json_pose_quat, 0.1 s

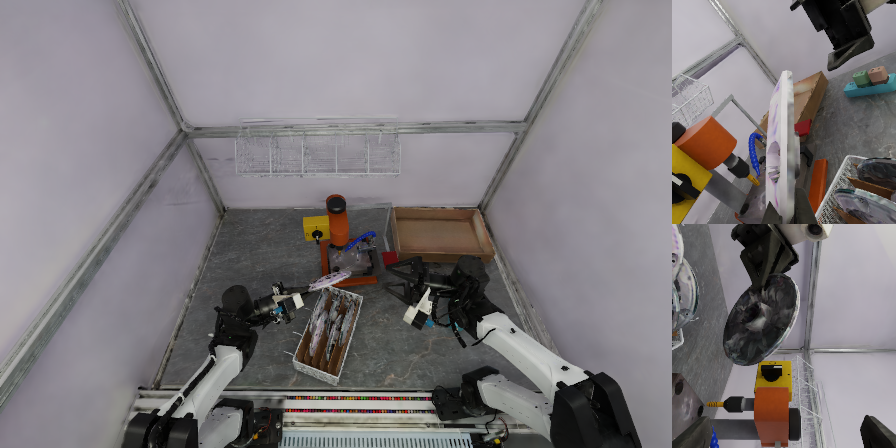R 250 -104 263, 28 96 -1, 1 1 100, 86. L 259 102 230, 35 -94 -3, -76 -26 -59, 6. Camera -93 58 882, 66 -5 -75, -10 -99 -2
{"right": {"position": [0.250, -0.104, 0.263], "rotation": [0.099, 0.102, 0.703, 0.697], "gripper": 0.086}, "left": {"position": [0.259, 0.102, 0.230], "rotation": [0.200, 0.435, -0.572, 0.666], "gripper": 0.006}}

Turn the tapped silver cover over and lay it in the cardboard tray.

{"right": {"position": [0.248, -0.103, 0.266], "rotation": [0.092, 0.098, 0.703, 0.698], "gripper": 0.087}, "left": {"position": [0.259, 0.070, 0.257], "rotation": [-0.006, 0.259, -0.667, 0.699], "gripper": 0.000}}
